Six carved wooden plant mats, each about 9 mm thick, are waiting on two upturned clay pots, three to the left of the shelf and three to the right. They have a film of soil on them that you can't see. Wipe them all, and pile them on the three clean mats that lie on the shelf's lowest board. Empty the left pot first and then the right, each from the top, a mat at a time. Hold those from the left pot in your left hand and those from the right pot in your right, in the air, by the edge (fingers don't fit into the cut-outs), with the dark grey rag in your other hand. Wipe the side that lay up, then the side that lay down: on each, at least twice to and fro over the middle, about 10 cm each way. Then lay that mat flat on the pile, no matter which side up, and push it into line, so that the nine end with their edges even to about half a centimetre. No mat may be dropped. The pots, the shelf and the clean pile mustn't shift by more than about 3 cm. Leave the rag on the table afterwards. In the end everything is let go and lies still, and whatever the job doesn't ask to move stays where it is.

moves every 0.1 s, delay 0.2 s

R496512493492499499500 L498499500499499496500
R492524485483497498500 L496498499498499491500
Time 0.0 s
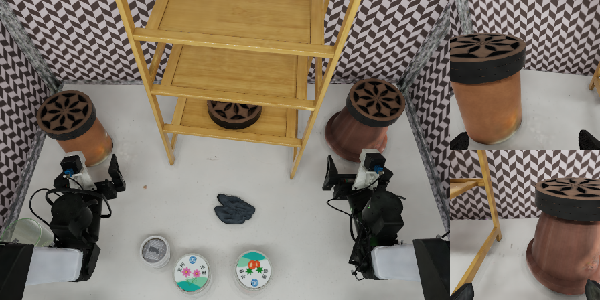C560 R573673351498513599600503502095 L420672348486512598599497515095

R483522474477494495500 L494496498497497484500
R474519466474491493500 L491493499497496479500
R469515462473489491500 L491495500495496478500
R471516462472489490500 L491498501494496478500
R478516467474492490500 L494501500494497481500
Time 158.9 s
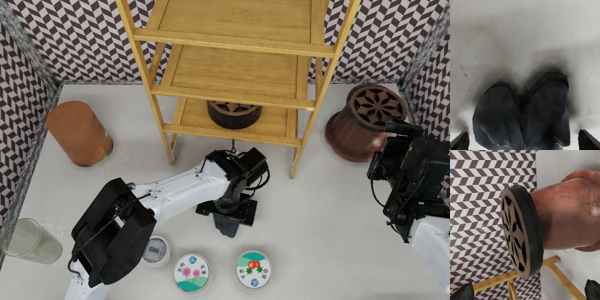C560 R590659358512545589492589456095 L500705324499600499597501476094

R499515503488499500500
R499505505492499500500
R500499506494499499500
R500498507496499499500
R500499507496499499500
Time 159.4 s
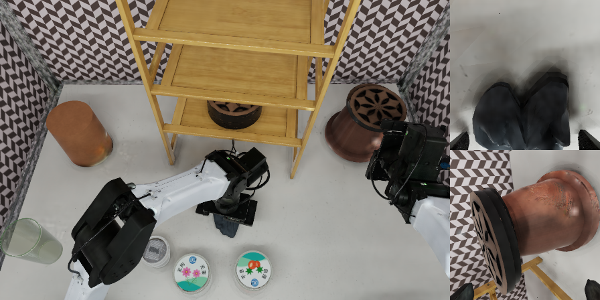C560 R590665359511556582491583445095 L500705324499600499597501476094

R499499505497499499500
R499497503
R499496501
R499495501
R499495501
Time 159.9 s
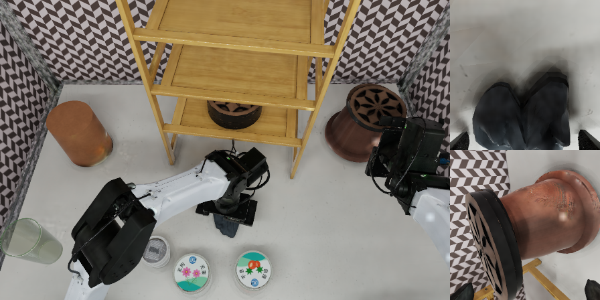C560 R591666361511558581491582443095 L500705324499600499597501476094

R499495501
R500496501
R500498500
hold
hold
hold
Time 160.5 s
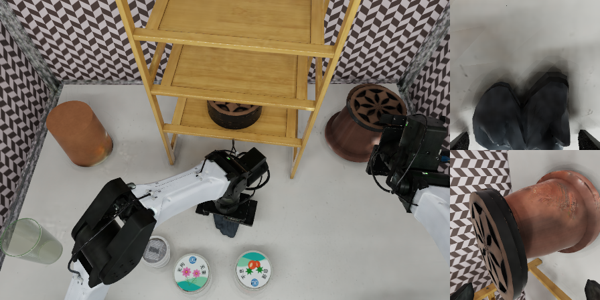C560 R591664361511558581492581442095 L500705324499600499597501476094

hold
hold
R501489503509500499460
R501479505517500498460
R500474502525500497460
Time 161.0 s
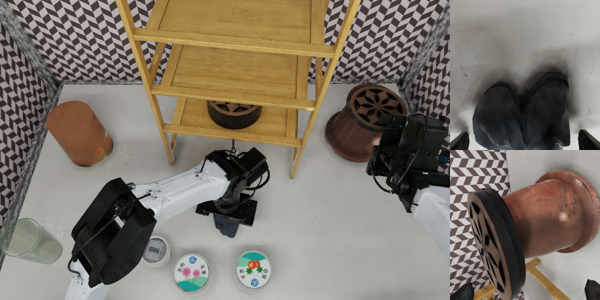C560 R591664361511558581492581443076 L500705324499600499597501476094

R499471498530500496471
R499468496533500496481
R499464497536500496495
R499464497537500496500
R499465496538500496500
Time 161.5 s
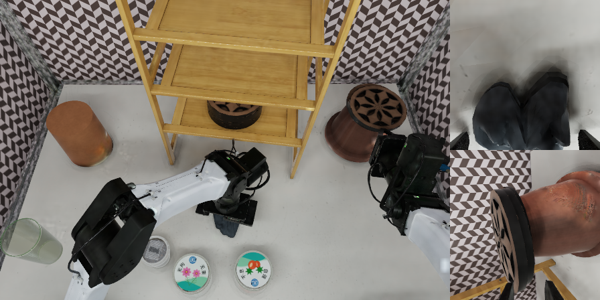C560 R590662360512536593495593465028 L500705324499600499597501476094

R499478497531500497500
R499490497523500498500
R499494496517500499500
R499494495514500499500
R498493495511500500500
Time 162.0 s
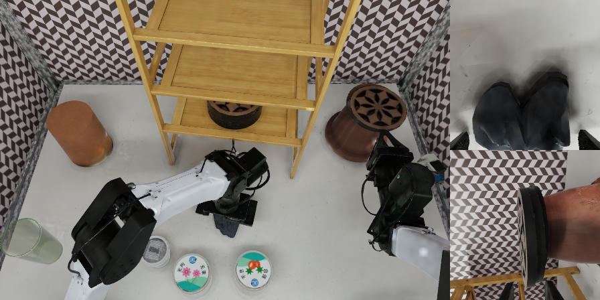C560 R590662359513510599499600490028 L500705324499600499597501476094

R499494498508500500500
R500494501505500500500
R500497504503500501500
R500498506
R500498507
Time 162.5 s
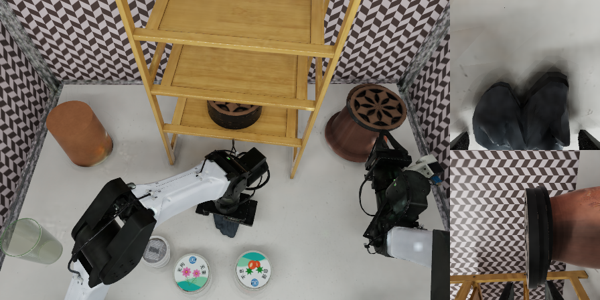C560 R591662360513504599500600496028 L500705324499600499597501476095

R500499507
R500497504
R499496501503500501500
R499494499503500501500
R499495499503500501500
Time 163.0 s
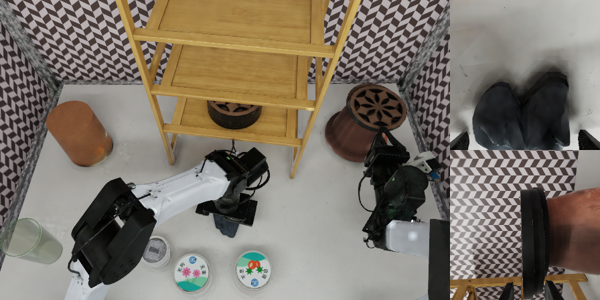C560 R591663363513504599500600496028 L500705324499600499597501476095

R499495499503500501500
R499495499503500501500
R499496499
R499498499
hold
R499502499
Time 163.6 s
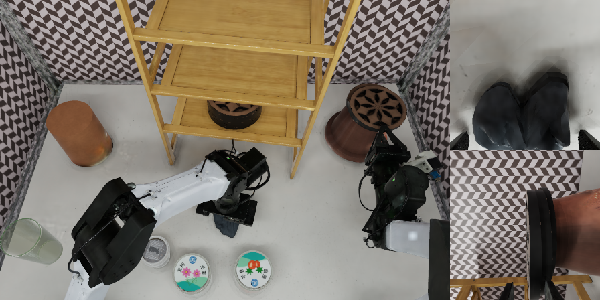C560 R591661363513501599500600499028 L500705324499600499597501476095

R499503499
R499504499
R499504499
R499504499
R500503499
R500502499
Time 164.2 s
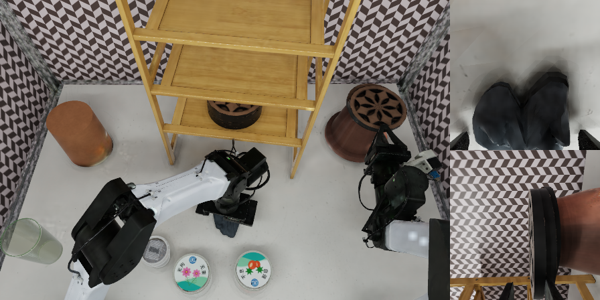C560 R591661363513501599499600499028 L500705324499600499597501476095

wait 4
R501501502
R501501505
R501501507
R501500508
R501496509
R502493509
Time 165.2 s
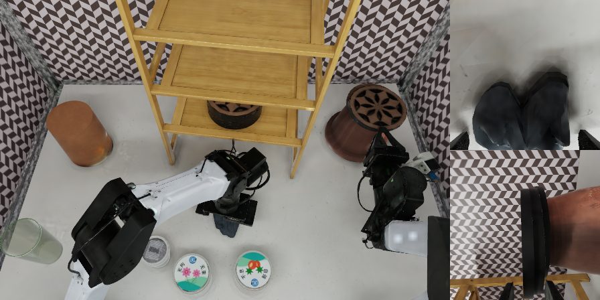C560 R591663363513503599499600497028 L500705324499600499597501476095

R501493507
R501493506
R501494505
R501494505
R501493505
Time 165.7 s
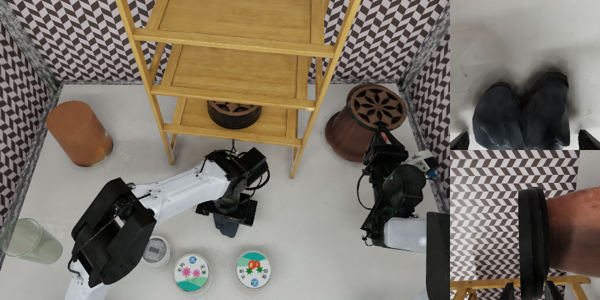C560 R591663364513503599499600497028 L500705324499600499597501476095

R501495503
R501496502
R500496501
R500497501
R500497500
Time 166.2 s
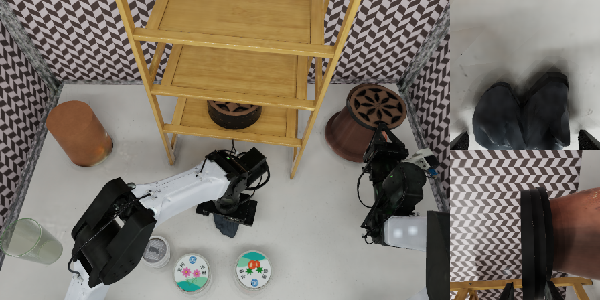C560 R591662365513502599499600498028 L500705324499600499597501476095

R500498500
hold
R500498500
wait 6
R500500498500500500511
R500502496499500500511
R499501492500500500506
R498499489
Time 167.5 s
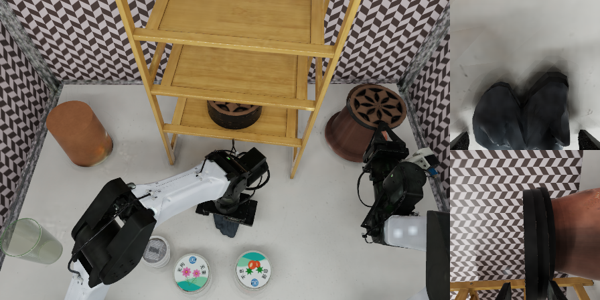C560 R591662365513502599499600498038 L500705324499600499597501476095

R498498487
R498499489
R499501492
R500505497
R500506500
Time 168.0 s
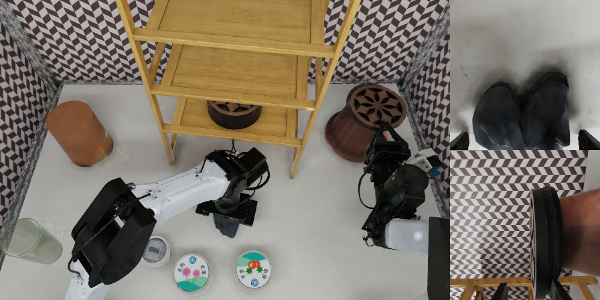C560 R591660364513500599499600500038 L500705324499600499597501476095

R500506501
R500507502
R500508504
R500510503
R500510502
R500510500
R500510500
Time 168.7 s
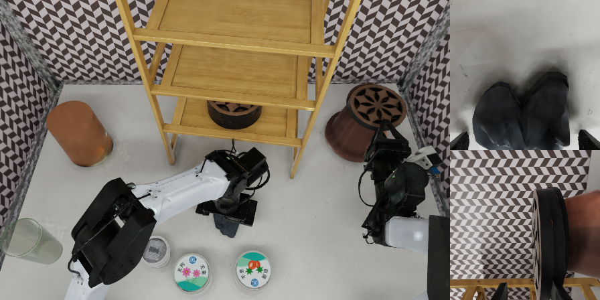C560 R591659365513499599499600501038 L500705324499600499597501476095

R500510500
R500509499
R500507499
R500506499
R500505499
R500504499
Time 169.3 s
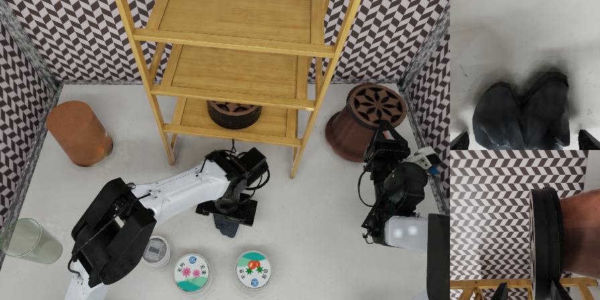C560 R591661365513501599499600500038 L500705324499600499597501476095

R500503499
R500503499
R500502499
hold
hold
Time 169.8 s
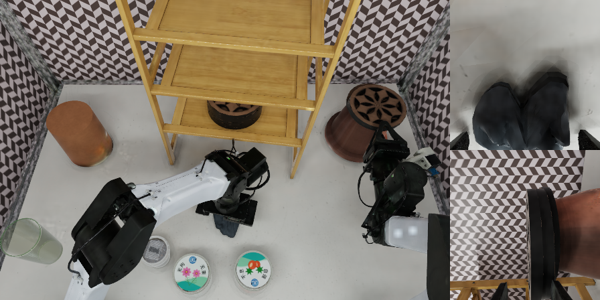C560 R591661365513502599499600498038 L500705324499600499597501476095

hold
hold
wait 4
R500499500501500499463
R500499500501500499463
R500499500501500499485
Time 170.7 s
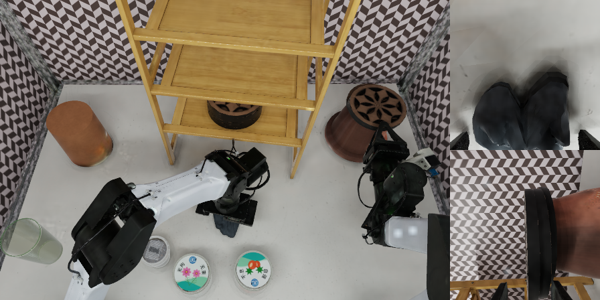C560 R591662365513502599499600498016 L500705324499600499597501476095

R500498500501500500493
R500498500501500500493
R500498500501500500493
R500498500
R500498500
R500498500
R500498500
R500498500
R500498500
R500498500
R500498500
R500498500
R500498500
R500498500
R500498500
hold
R499489498503500499493
R499480496505500499493
R498486491503500499493
R498490488
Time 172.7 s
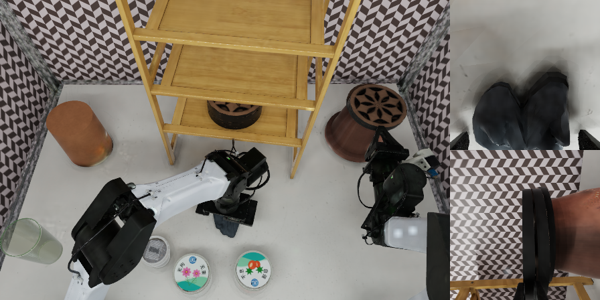C560 R591662364513502599499600498009 L500705324499600499597501476095

R498495489501500500493
R498496491
R499492491
R498493491501500499493
R499495492
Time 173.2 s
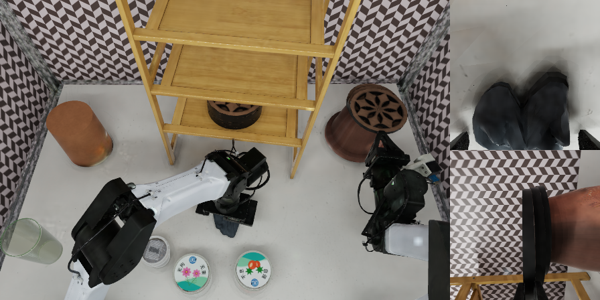C560 R590662361513502599499600498009 L500705324499600499597501476095

R499495495
R499497497500500500493
R499499498
R500499501
R500498504
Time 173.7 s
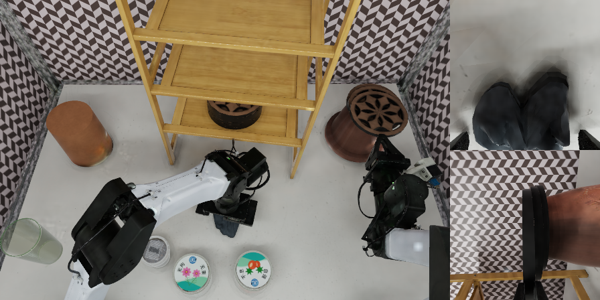C560 R590662359513502599499600499009 L500705324499600499597501476095

R500498504
R500498504
R500498504
R500498504
R500498503
R500500502
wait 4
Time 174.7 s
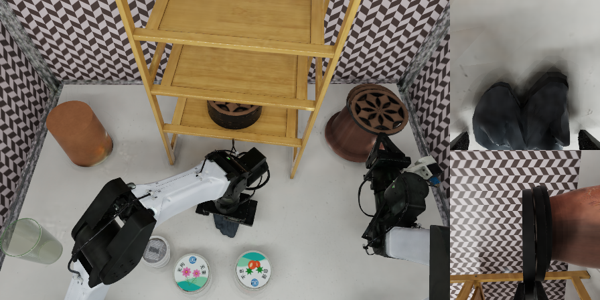C560 R590662360513502599499600498009 L500705324499600499597501476095

hold
hold
R500499501500500500540
R500499500500500500540
R500500500500500500540
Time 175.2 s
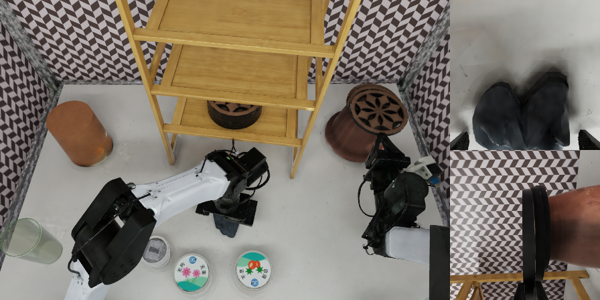C560 R590662360513502599499600498034 L500705324499600499597501476095

R500502499499500500540
R500502499499500500540
R500502499499500500522
R500502499499500500506
R500502499
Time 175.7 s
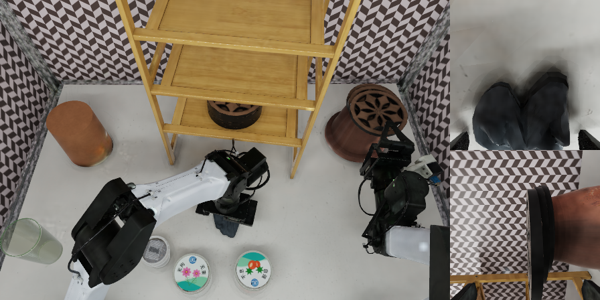C560 R590661360513501599499600499094 L500705324499600499597501476095

R500502499
R500502499
R500500500
R500498501
R500495502
R501491504
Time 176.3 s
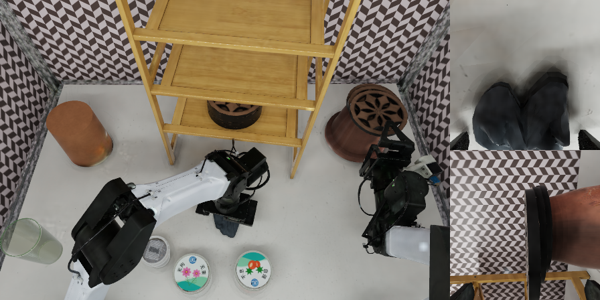C560 R590662360513503599499600497094 L500705324499600499597501476095

R501487505
R501484506
R501485506
R501487505
R501489504
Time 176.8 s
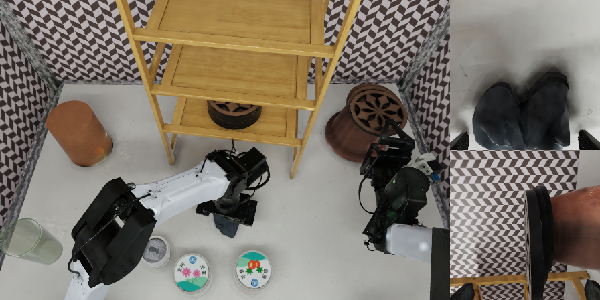C560 R590661361513504599499600497094 L500705324499600499597501476095

R501491502
R501491502
R501491502503500499500
R501490502503500499500
R501490502503500499500
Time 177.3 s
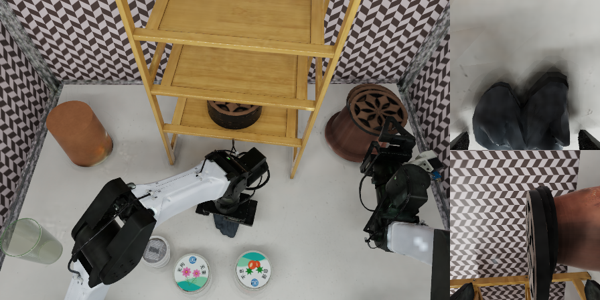C560 R591660362513505599499600496094 L500705324499600499597501476095

R501491501503500499500
R500493500
R500495500
R500496500
R500496500
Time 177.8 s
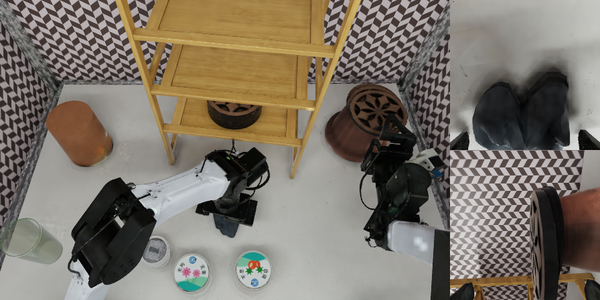C560 R591659362513503599499600497094 L500705324499600499597501476095

R500496500
R500497500
hold
hold
hold
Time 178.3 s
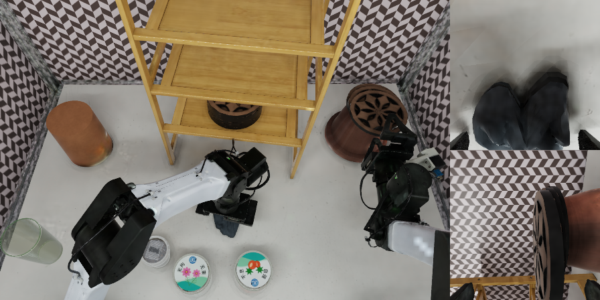C560 R591658362513502599500600498094 L500705324499600499597501476095

hold
R501504501500500500460
R501506502500500500460
R500509502500500500461
R500514503498500500482
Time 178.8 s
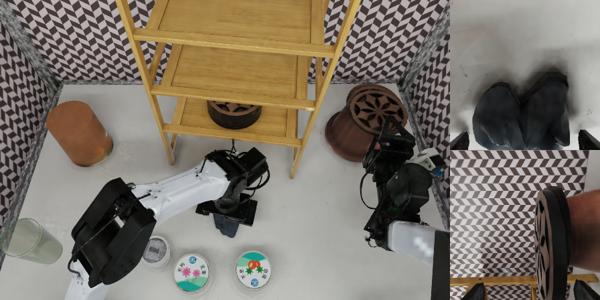C560 R591657362513500599500600500055 L500705324499600499597501476095

R500516503498500501490
R501514502
R501512502
R500510501
R500509501
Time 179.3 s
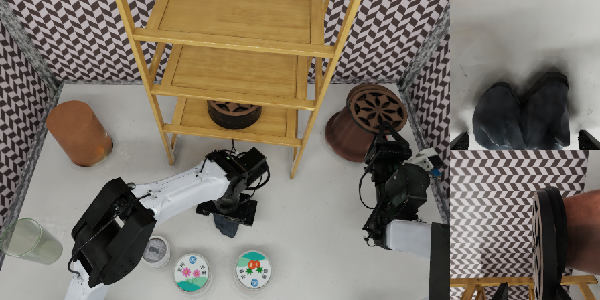C560 R591659363513500599500600500037 L500705324499600499597501476095

R500509501
R500510500
R500510501
R501509500
R500507500
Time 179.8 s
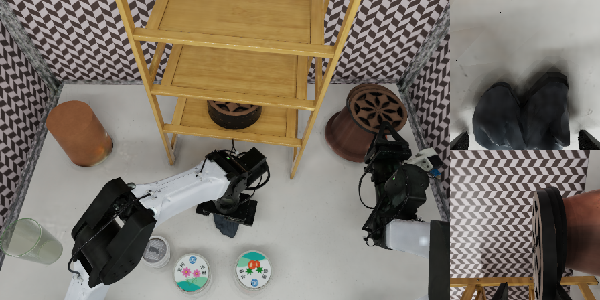C560 R591660364513500599500600500037 L500705324499600499597501476095

R500505499
R500504499
R500504499
R500503499
R500503499
R500503499
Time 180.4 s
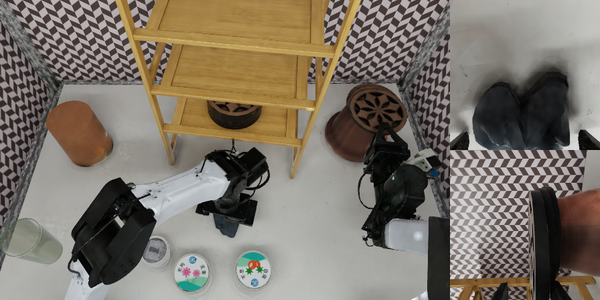C560 R591661364513501599500600499037 L500705324499600499597501476095

R500503499
R500503499
R500502499
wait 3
R500502500500500499464 L500501500500500500460
R500503500500500499464 L500500500500500500460
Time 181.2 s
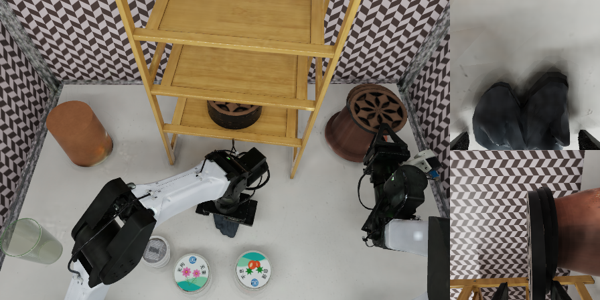C560 R591661363514501599499600499037 L500705324499600499597501476095

R500502500500500499486 L500500499500500500460
R500499500501500499492 L500500500500500500460
R500491500500500499492 L500501500500500500460
R500483500500500499492 L500500500500500500460
R499478493 L500485499
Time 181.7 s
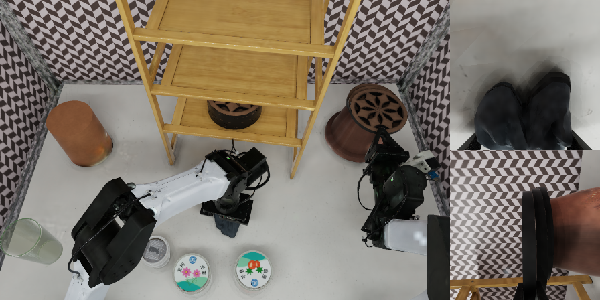C560 R591662363514502599499600498009 L500705324499600499597500476074

R498474486 L500470499
R497475486 L500465499
R492481476502497498492 L499454498502500498490
R487487469501495497492 L495450494502500498490
R481487462501493497492 L492447490502500498490
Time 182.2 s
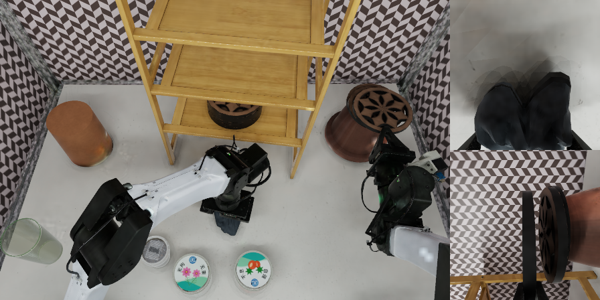C560 R590656359514502599499600498009 L500699325500600499597500476074

R477483461502492496492 L490447488504500496490
R474483462502490495492 L487449486505500495490
R474489462501490495492 L484451483505500494490
R474494462500490494492 L479459479505502495490
R472498462498489494492 L476465476505504496490
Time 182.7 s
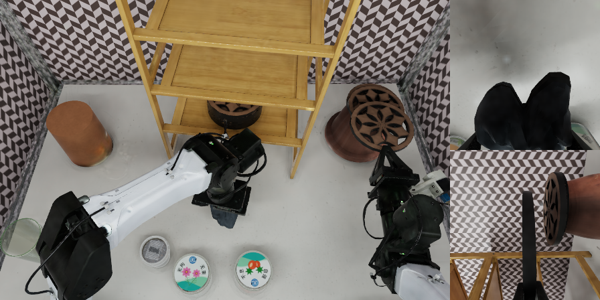C560 R584651342508500600502600500009 L497678322508599507597494476074

R472500463498489494492 L475469475505505497490
R469502465497489494492 L474471476505508497490
R467507467496488494492 L473473476506510498490
R466511468495488493492 L471476474506512499490
R480512479494493494492 L480485482504509500490
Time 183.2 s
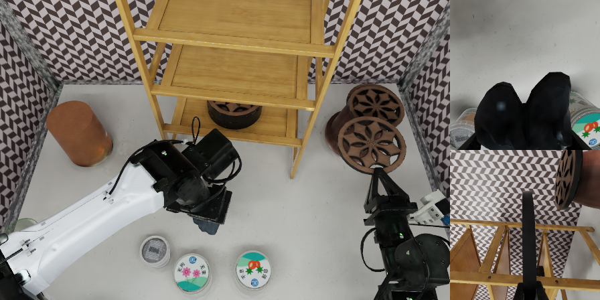C560 R570646325491494599507600507009 L486663312516598514595489469074

R478513483494494493492 L479486482504510501490
R474513484495494493492 L476488480505512502490
R465504478499491493492 L469486475505514502490
R480500484501495494492 L476487481505511502490
R484501489501498494492 L476486483505511502490
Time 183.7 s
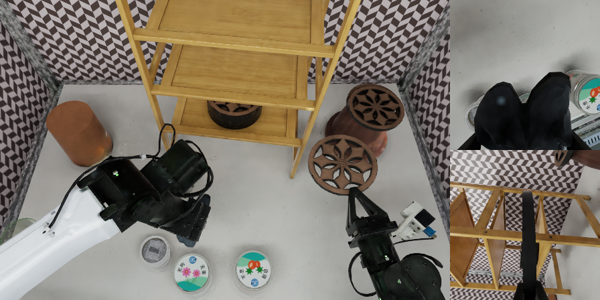C560 R557649317475498597511599504009 L478657305519597517590490458074

R481501491502498494492 L474490482505512504490
R466499487504492494492 L468489476506514504490
R478496492504496495492 L475491482505511503490
R481491496506498496492 L475488484506511503490
R477487498508497498492 L475488484506513504490
